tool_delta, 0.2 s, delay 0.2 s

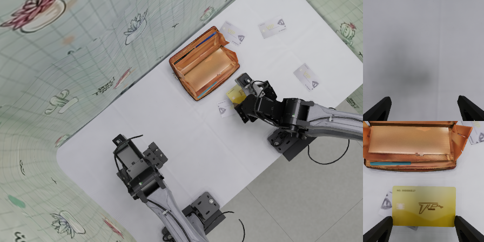R 201 1216 188, -36 83 42, 77 1 64, 86. L -127 1162 -20, -17 97 19, 76 0 65, 91. Camera 1280, 0 100 9, 100 0 0

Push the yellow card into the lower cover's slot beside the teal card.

R488506506496497499493 L500500500500500500501
